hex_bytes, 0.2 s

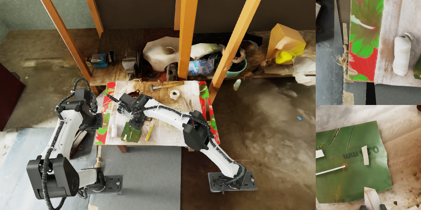R -120 853 395, -18 98 9, 42 -1 91, 12. L -309 782 353, -1 99 17, 100 0 8, 14. Camera 916, -1 86 51, 100 2 0

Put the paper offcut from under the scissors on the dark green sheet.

7F78078367FD814802E98800800800800800800DB5
